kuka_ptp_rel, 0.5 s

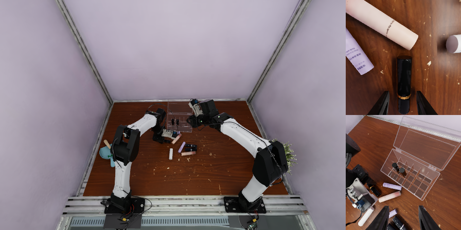R joints 30 97 81 -27 -11 4, 414 -53 184, 54 50 -68, 53 -83 -18, 42. L joints -21 122 92 -57 9 77, 373 127 19, -2 -17 -99, -99 16 -1, 40. Camera -116 46 872, 64 1 -77, -1 -100 -2

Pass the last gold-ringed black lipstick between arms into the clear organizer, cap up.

R: GRIP(42.5)
L: PTP_REL {A1 -0.03, A2 -0.20, A3 -0.10, A4 0.07, A5 -0.07, A6 0.03}
L: GRIP(35.0)
